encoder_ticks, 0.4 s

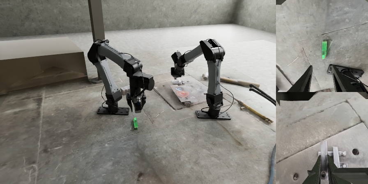R joints 29 107 66 -15 14 22, 417 -124 52, 59 6 -80, 6 -100 -3, 17. L joints -122 67 51 -70 3 46, -106 155 101, -8 -4 -100, -21 98 -3, 49. Camera -862 96 675, 85 6 -52, 7 -100 0
2383,3261,2803,1873,2208,2300,17,659,2805,2627,1256,2077,2569,49

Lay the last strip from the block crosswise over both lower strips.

2382,3259,2806,1872,2207,2302,0,635,2831,2520,1364,2088,2586,49
